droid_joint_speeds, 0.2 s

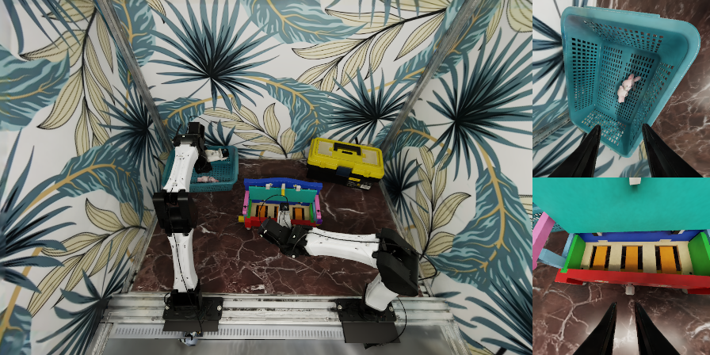R joints 63 98 65 -31 36 55, 263 -1 116, 68 6 -73, 1 -100 -7, 26. L joints 2 128 131 -69 -1 73, 524 327 188, 41 4 -91, -86 -31 -40, 56. Camera -114 68 893, 63 -1 -78, 0 -100 2

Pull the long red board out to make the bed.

[0.09, 0.23, -0.02, 0.03, 0.13, 0.17, 0.71, 0.13, 0.11, -0.03, 0.09, 0.05, 0.36, 0.40]
